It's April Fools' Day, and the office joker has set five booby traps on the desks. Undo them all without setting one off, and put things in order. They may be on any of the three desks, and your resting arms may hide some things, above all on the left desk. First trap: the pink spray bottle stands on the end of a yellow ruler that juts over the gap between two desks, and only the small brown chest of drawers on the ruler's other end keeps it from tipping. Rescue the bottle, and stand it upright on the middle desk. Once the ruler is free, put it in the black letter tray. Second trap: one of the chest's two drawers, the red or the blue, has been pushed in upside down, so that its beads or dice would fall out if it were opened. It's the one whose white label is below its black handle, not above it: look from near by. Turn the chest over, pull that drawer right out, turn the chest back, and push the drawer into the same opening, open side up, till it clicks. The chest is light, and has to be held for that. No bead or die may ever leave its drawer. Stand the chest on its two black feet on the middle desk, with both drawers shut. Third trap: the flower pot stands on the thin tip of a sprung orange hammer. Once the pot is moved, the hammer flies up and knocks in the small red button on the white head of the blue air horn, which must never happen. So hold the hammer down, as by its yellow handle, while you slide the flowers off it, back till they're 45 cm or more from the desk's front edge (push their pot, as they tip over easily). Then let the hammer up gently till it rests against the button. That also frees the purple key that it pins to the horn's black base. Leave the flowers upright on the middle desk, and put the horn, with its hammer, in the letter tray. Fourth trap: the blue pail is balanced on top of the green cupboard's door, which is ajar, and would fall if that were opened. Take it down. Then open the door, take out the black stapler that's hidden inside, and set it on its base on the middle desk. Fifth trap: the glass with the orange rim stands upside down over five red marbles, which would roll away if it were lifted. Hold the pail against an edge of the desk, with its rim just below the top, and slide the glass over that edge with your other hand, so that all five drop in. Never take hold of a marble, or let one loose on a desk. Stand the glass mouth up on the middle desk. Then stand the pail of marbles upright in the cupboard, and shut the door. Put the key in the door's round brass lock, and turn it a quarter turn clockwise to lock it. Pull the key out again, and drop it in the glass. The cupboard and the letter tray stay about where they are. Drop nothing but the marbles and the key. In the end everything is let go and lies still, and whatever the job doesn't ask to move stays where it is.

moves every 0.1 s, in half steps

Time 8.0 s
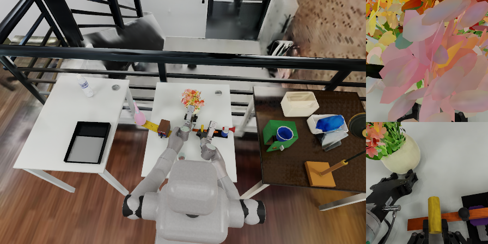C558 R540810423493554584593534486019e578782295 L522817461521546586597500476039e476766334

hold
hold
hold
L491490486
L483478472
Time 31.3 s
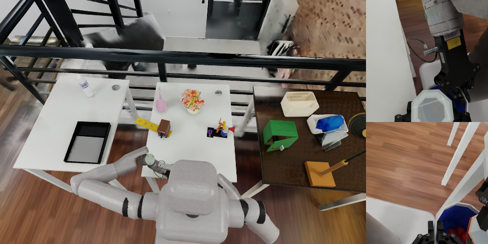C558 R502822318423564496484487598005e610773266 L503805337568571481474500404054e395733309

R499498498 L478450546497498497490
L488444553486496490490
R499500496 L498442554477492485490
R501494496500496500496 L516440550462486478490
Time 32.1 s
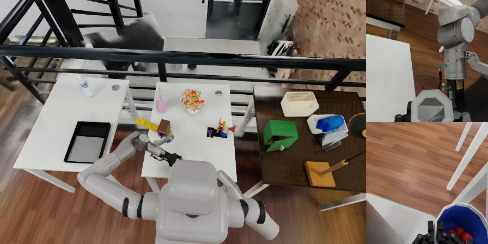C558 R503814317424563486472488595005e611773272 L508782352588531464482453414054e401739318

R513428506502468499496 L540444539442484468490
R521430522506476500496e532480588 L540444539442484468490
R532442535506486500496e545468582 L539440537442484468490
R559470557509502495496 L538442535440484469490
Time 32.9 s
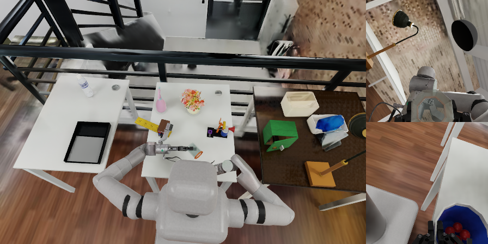C558 R523799340424565499480478596005e627761283 L523758367593465492464411471054e411756318

R599514590509538495496 L535444526447488470490
R588520579507536495496 L529454521456490473490
R574524564503530497496 L523462515467492478490
R551532541502520499496 L512476509483494489490
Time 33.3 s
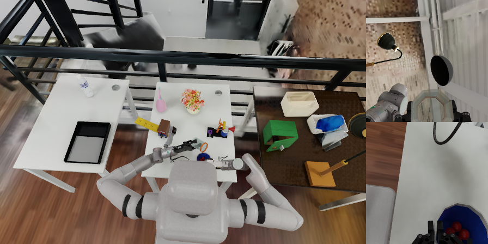C558 R539802357427565520502473596005e631756278 L528751371587451510452413493054e413761316

R532534524502512499496 L504486501e507514489
R515532505 L499492503e505512492
R506526498 L499492503
R500516494498500501522 L501492502
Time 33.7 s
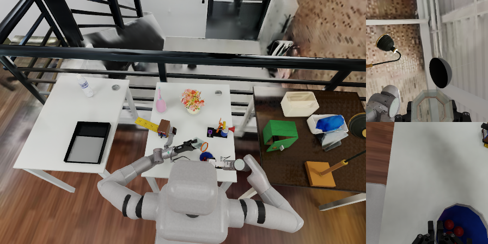C558 R542806359428565524506472596006e631756276 L529750371586451511451413494054e414763314

R500510494497500499522 L501494502
R501506496497500499518 L501494502
R501504496498500501505 L499494503
R498504494 L499492503
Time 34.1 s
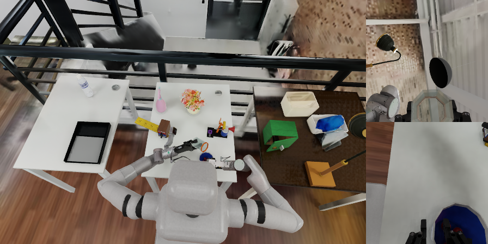C558 R542807359428565524506472596025e631756276 L529750371586451511451413494054e414763314

R500504494 L499492503
R501504496 L499494503
R501504496 L499494503
R501504496 L499494503
R501504496 L499494503
R501504496 L499494504
R501504496 L499494504
R501502496 L499494503
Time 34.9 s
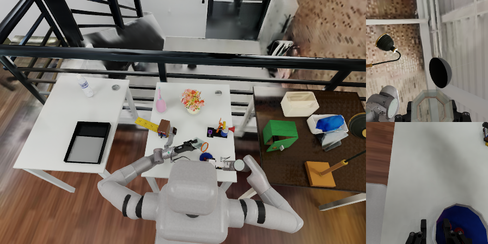C558 R542807359428565524506472596025e631756276 L529750371586451511451413494054e414763314

L499494503
L499494503
L499496503
L499496503
L499496503
L499496503
L499496503
hold
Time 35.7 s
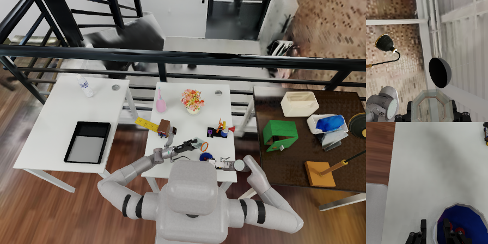C558 R542807358428565523506473596025e631756276 L529750371586451511451413494054e414763314

hold
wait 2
R512488498
R525476493
R533460492505500507540
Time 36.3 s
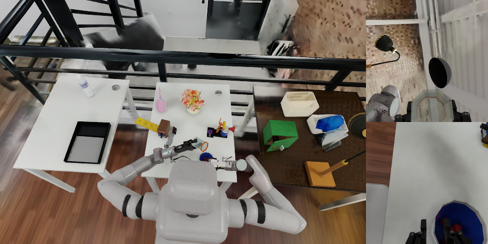C558 R544803358427564524507472596031e633753274 L529749372586450511451413494054e414763314

R535448490505502515540
R529436492510504528533
R521426492516504539515
R513420495518508549505
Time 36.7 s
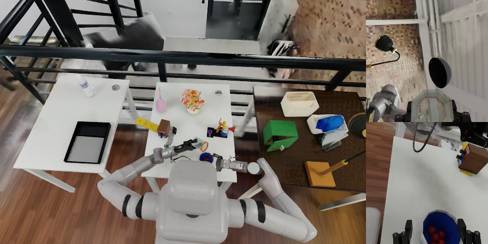C558 R548786357414541531516464592069e636746266 L529749372586450511451413494054e414763314

R506418498520510556500
R501414502522510560500
R501412504523508562500
R500412506522508560500
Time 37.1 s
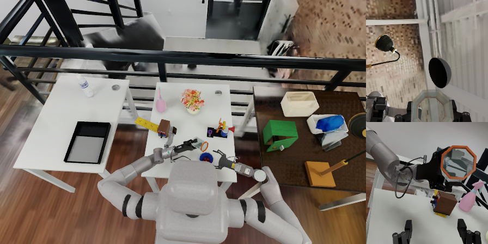C558 R548767357408496538537461584069e630752258 L529749372586450511451413494054e414763314

R498416507521508558500
R498428507517506547500
R498444507514506538500
R499470504509504520500
